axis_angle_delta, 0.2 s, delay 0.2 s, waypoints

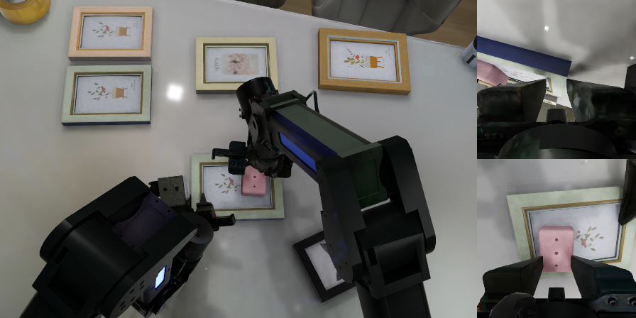R 432 -71 32, 1 8 -100, 2 100 8, 35. L 379 37 16, 77 -13 -62, -6 96 -28, 25. Camera 153 -13 846, 35 -3 -94, 2 -100 4

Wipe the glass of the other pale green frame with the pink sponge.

right position: -1.1 6.0 0.0; rotation: -0.09 0.93 0.37 1.5; gripper: 2.4
left position: 0.0 0.0 0.0; rotation: 0.73 0.69 0.01 0.6; gripper: 0.0
